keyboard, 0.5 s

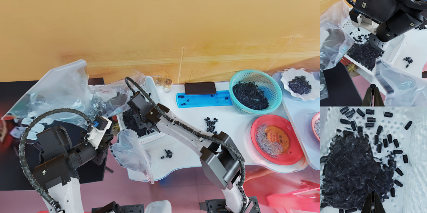R -76 767 342, -21 88 42, 89 0 45, 5. L -179 612 195, 45 65 62, 81 0 -59, 5. Camera 844, -1 89 46, 100 1 0

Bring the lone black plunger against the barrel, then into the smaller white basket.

R> f20 x5 L> x4
